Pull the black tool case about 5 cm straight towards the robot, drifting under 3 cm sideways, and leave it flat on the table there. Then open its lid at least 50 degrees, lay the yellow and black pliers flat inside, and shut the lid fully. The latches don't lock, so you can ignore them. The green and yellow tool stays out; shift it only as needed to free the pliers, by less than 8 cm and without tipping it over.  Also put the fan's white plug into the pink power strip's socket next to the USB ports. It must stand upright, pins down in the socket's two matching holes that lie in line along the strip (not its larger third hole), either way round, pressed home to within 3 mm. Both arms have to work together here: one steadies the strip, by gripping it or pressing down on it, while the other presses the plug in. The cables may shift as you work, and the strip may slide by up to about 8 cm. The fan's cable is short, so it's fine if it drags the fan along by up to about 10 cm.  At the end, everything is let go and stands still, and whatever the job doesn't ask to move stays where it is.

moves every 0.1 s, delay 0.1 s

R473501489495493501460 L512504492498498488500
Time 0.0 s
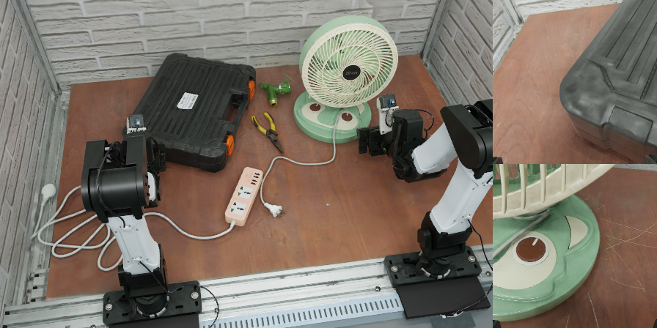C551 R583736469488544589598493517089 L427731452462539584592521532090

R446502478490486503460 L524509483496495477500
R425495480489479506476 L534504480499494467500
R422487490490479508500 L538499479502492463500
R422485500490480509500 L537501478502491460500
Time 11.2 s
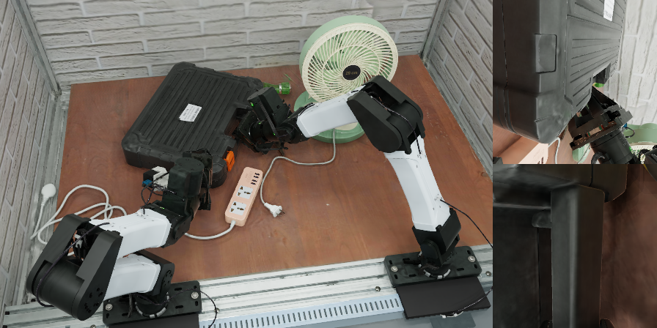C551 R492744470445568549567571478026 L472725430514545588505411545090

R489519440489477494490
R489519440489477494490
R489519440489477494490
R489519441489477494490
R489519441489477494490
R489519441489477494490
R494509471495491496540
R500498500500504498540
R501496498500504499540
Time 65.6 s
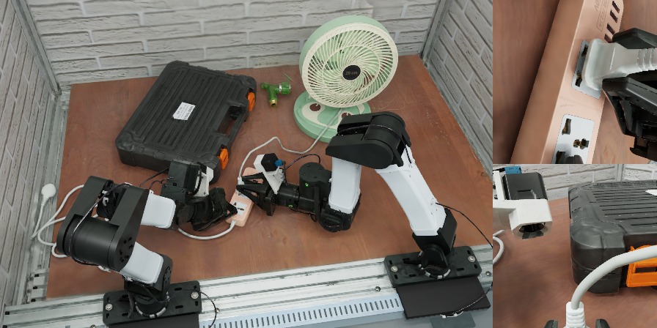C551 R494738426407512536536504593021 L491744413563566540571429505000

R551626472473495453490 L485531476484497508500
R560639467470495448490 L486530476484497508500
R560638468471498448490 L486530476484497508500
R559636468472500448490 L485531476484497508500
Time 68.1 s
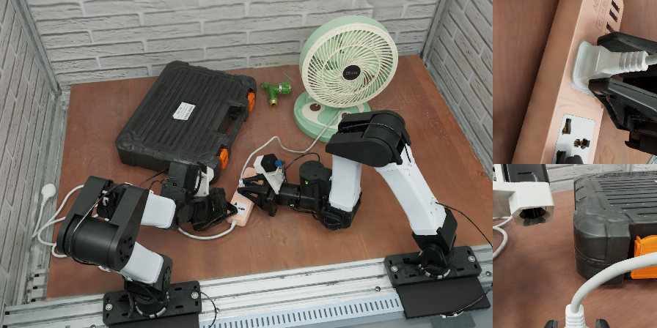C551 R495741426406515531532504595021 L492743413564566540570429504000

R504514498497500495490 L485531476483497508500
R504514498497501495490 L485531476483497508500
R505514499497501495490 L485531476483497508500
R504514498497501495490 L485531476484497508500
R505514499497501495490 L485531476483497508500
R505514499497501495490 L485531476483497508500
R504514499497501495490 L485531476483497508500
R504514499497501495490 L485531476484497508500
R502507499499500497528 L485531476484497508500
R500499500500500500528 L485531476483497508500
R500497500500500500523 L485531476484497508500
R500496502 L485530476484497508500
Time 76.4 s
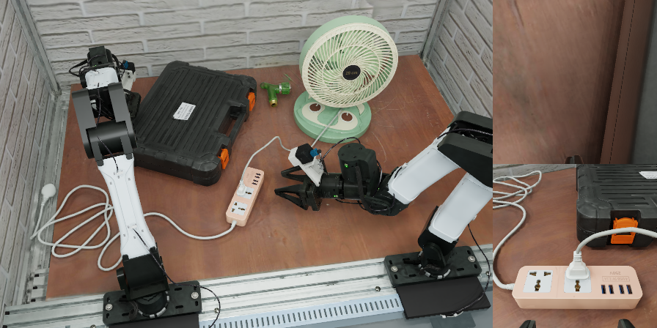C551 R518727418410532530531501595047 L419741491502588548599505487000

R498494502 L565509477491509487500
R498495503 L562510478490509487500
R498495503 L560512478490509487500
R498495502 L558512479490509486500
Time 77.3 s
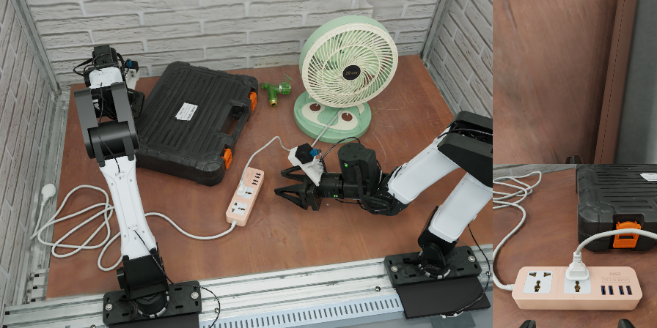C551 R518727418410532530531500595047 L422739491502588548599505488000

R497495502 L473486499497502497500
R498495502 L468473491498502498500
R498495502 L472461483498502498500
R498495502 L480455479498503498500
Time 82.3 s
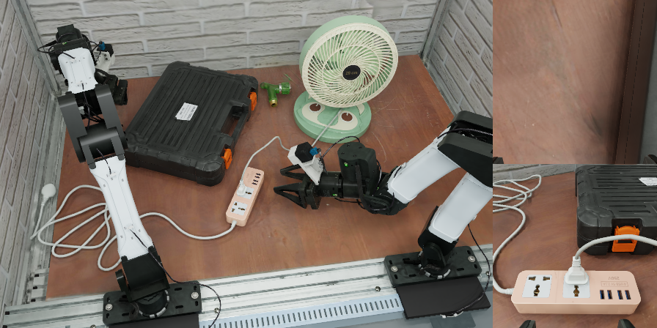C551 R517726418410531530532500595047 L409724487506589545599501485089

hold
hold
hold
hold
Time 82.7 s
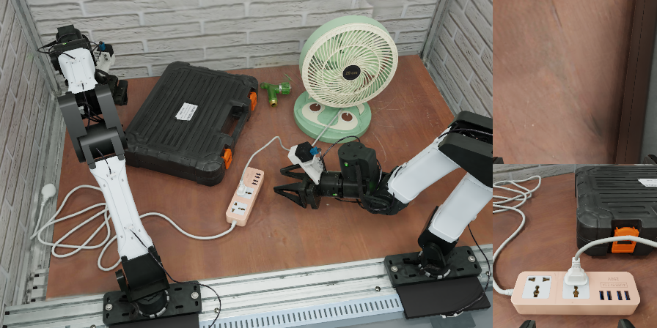C551 R517726419410530530532500595047 L409724487506589545599501485089

hold
hold
hold
hold
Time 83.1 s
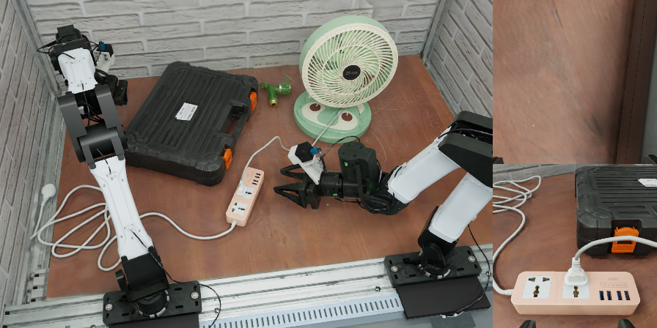C551 R517726419410530530532500595047 L409724488506589546599501485089

hold
hold
hold
hold
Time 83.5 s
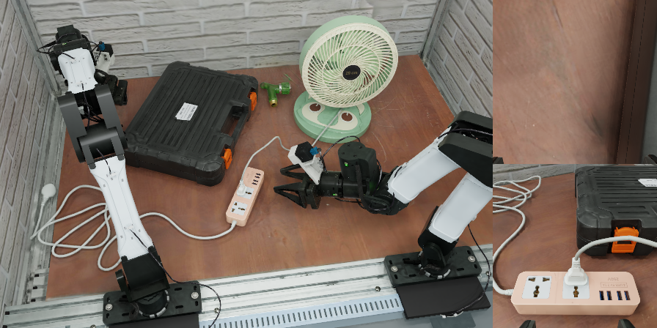C551 R517726419410530530532500595047 L409724488506589546599501485089

hold
hold
hold
hold
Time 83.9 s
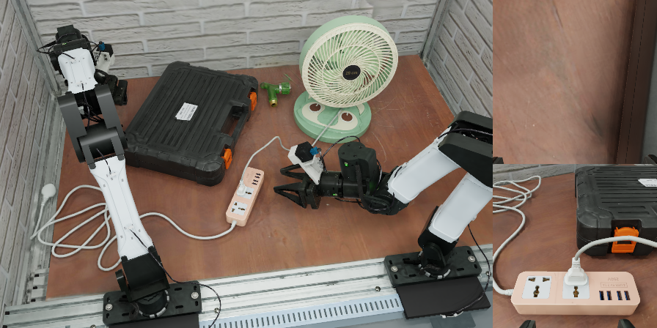C551 R517726419410530530532500595047 L409724488506589546599501485089

done
